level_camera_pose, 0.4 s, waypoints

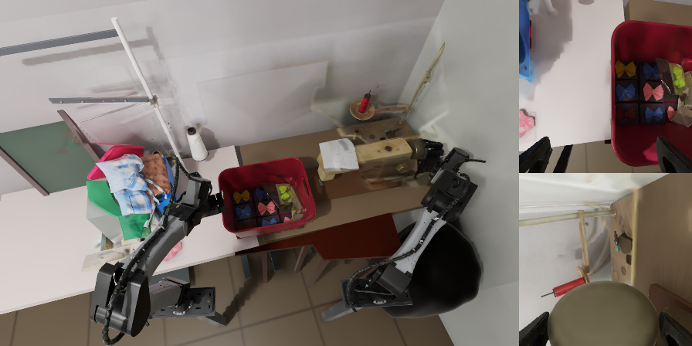R 674 1015 713, -3 42 91, 5 91 -41, 93. L -201 893 416, 5 84 54, 97 -17 18, 92. Camera 1184, -2 86 52, 100 3 0
R668754428497542591505591459093 L450723354505584554597483518092

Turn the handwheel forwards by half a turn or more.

R666753430517570570511569428093 L450723354505584554597483518093
